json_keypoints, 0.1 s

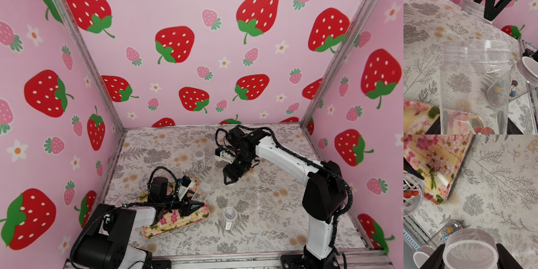R 292 -39 152, -11 33 -94, 67 -68 -32, 56. L 231 97 93, 19 -92 -33, -87 -31 38, 54. Camera -104 77 866, 68 0 -74, -3 -100 -2
{"right": {"points": [305.5, -78.7, 264.4, 266.9, -13.5, 164.0, 317.2, -64.6, 139.9]}, "left": {"points": [208.6, 207.9, 133.6, 198.7, 85.5, 107.5, 263.0, 108.6, 79.5]}}

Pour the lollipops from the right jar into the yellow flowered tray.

{"right": {"points": [301.1, -67.3, 186.0, 287.1, -52.3, 66.5, 311.2, -77.4, 65.6]}, "left": {"points": [180.9, 226.6, 118.2, 173.9, 112.1, 79.2, 193.8, 124.1, 54.9]}}
